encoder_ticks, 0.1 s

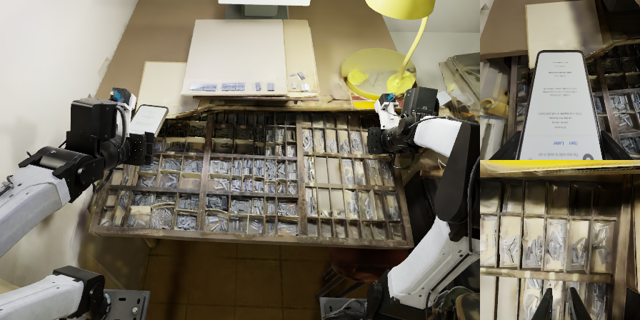R joints -14 103 62 -18 -10 -14, 425 -360 84, 54 6 -84, 6 -100 -3, 18. L joints -13 62 42 -20 -7 -3, 328 235 193, 77 -6 -64, -10 -99 -3, 77. Camera -104 -12 736, 58 1 -82, 3 -100 1
1894,3215,2756,1842,1929,1894,18,1904,2753,2522,1821,1973,2010,77

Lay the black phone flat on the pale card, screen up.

1886,3228,2738,1825,1963,1895,17,1934,2838,2580,1964,1990,2024,66
